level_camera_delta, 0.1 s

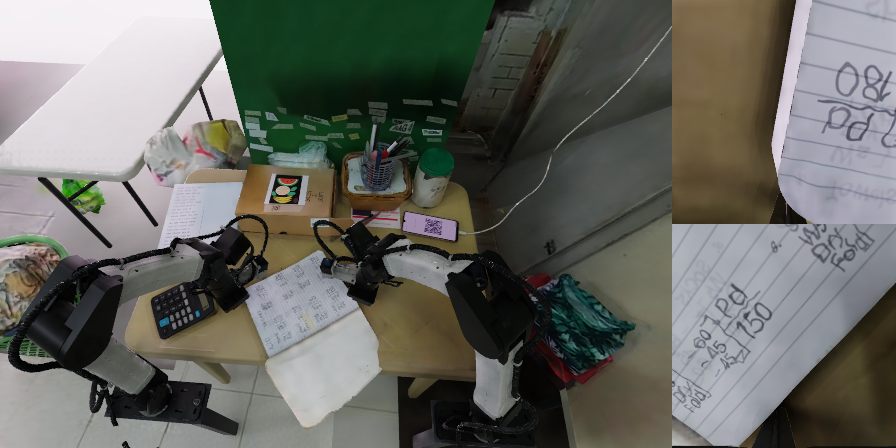R 57 863 370, -23 97 3, 32 4 95, 0. L -250 863 350, 5 100 3, 67 -1 -74, 0. Camera 877, 1 83 56, 100 -1 0

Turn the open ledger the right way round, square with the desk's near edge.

R508496482496501496500 L515493528510501493500
